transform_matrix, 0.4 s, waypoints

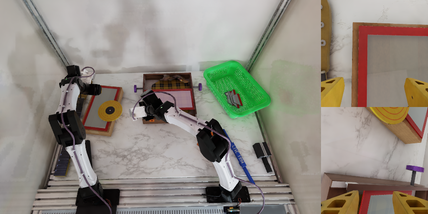R 414 102 123, 46 49 -73, 76 21 62, 36. L 555 391 119, 51 -13 -85, -15 -99 5, 60. Camera -104 1 986, 52 0 -85, -2 -100 -1
right matrix: -0.462 0.756 0.464 0.414 0.843 0.212 0.494 0.102 0.275 0.620 -0.735 0.123; gripper: 0.036
left matrix: 0.846 -0.153 0.511 0.555 -0.103 -0.987 -0.126 0.391 0.524 0.054 -0.850 0.119; gripper: 0.060

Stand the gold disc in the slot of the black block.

right matrix: -0.640 0.483 0.597 0.413 0.736 0.163 0.657 0.179 0.220 0.861 -0.460 0.145
left matrix: 0.845 -0.153 0.512 0.555 -0.103 -0.987 -0.126 0.391 0.524 0.054 -0.850 0.120
